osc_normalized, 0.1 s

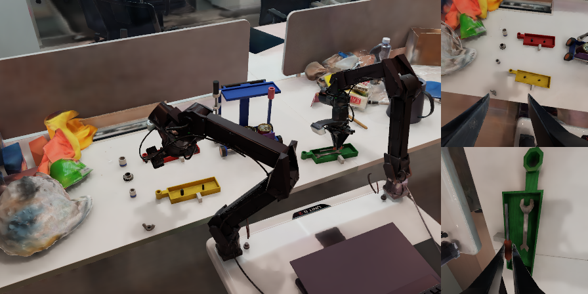R 243 -250 52, -30 13 -95, 94 -14 -32, 12. L 209 399 226, 57 9 -82, 17 -99 1, 62. Camera -663 619 930, 73 -32 -60, -40 -92 0

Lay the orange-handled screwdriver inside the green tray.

[0.000, 0.000, -0.007, -0.011, 0.000, 0.000, 1.00, 0.000, 0.000, 0.000, 0.000, 0.000, 0.000, -0.41]
